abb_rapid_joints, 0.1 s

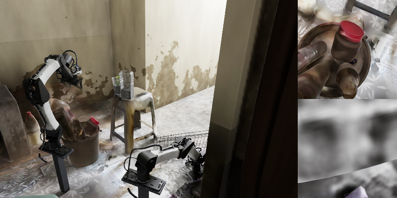R joints -22 197 144 -24 0 -78, 486 -496 -7, 21 -8 -97, 80 -56 22, 43. L joints 13 76 99 -83 6 11, 275 350 661, 51 2 -86, 2 -100 -1, 94. Camera -665 -637 1107, 84 39 -39, 42 -91 0
T_ROB_R: MoveAbsJ [-22.0,196.5,144.0,-24.4,-0.4,-77.7], vmax, fine, tool0;
T_ROB_R: g_MoveTo 43.0;
T_ROB_L: MoveAbsJ [13.4,75.9,99.0,-82.9,5.6,10.9], vmax, fine, tool0;
T_ROB_L: g_MoveTo 94.0;

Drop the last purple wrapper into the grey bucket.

T_ROB_R: MoveAbsJ [-21.9,196.0,142.3,-23.7,-0.1,-77.7], vmax, fine, tool0;
T_ROB_R: g_MoveTo 37.8;
